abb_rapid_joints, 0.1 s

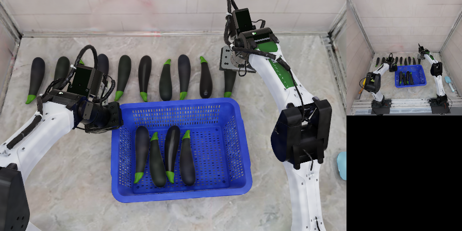R joints 14 142 133 -59 9 19, 558 -191 90, 39 -6 -92, 13 99 -1, 61. L joints -14 98 68 -41 16 -23, 356 164 98, 23 -35 -91, -5 93 -37, 13. Camera 0 7 883, 43 0 -90, -1 -100 0
T_ROB_R: MoveAbsJ [13.7,142.0,133.0,-59.1,8.8,19.4], vmax, fine, tool0;
T_ROB_R: g_MoveTo 61.3;
T_ROB_L: MoveAbsJ [-14.0,98.2,68.5,-41.0,16.2,-23.5], vmax, fine, tool0;
T_ROB_L: g_MoveTo 13.1;

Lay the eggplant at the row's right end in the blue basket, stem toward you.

T_ROB_R: MoveAbsJ [13.7,141.7,133.2,-58.7,7.6,18.7], vmax, fine, tool0;
T_ROB_R: g_MoveTo 61.6;
T_ROB_L: g_MoveTo 6.9;
